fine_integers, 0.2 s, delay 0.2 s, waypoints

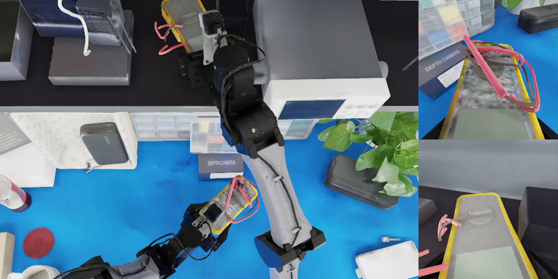R 505 -18 497, 94 28 -20, 29 -96 1, 87. L 242 -64 86, 63 -64 -43, -72 -70 -2, 82. Camera 4 3 1082, 43 -5 -90, -2 -100 4
50494,-1792,49691,-22832,-3387,-18599,8680,24216,-6368,8572,21708,-9329,13825,8209

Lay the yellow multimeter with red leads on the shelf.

50417,-900,49365,-22780,-3514,-18467,4530,24249,-1271,13572,20868,-8898,14584,4088
